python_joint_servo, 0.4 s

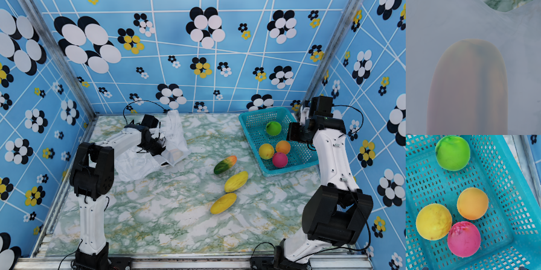R joints -15 92 88 -51 -2 -4, 407 -405 233, 55 -11 -83, -19 -98 0, 61. L joints -14 125 93 -43 22 35, 440 122 43, 14 -42 -90, -81 -57 15, 79. Camera -117 -46 879, 63 1 -77, 0 -100 -1
right.servo_j([-0.254, 1.610, 1.537, -0.895, -0.038, -0.063])
right.gripper.move(0.061)
left.servo_j([-0.253, 2.178, 1.629, -0.745, 0.385, 0.611])
left.gripper.move(0.079)

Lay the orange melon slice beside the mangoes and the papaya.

left.servo_j([-0.253, 2.178, 1.623, -0.737, 0.373, 0.607])
left.gripper.move(0.019)
